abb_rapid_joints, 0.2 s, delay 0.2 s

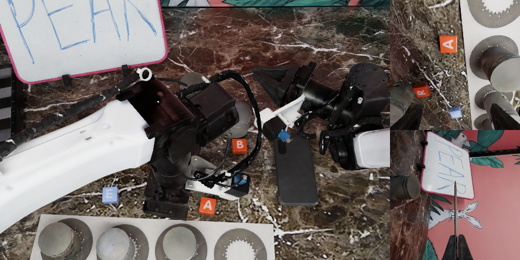R joints 9 111 46 65 -51 -87, 426 -104 155, 51 86 -1, 6 -2 100, 2. L joints -50 104 86 -72 -1 49, 215 47 111, 0 1 -100, -99 17 0, 80. Camera 5 0 713, 48 2 -88, 1 -100 -2
T_ROB_R: MoveAbsJ [9.4,111.4,45.5,65.4,-51.0,-87.1], vmax, fine, tool0;
T_ROB_R: g_MoveTo 2.3;
T_ROB_L: MoveAbsJ [-49.7,103.7,86.0,-72.1,-1.4,48.6], vmax, fine, tool0;
T_ROB_L: g_MoveTo 80.4;

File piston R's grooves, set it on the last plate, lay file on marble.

T_ROB_R: g_MoveTo 0.0;
T_ROB_L: MoveAbsJ [-36.1,119.1,106.6,-77.3,-1.3,92.4], vmax, fine, tool0;
T_ROB_L: g_MoveTo 81.5;
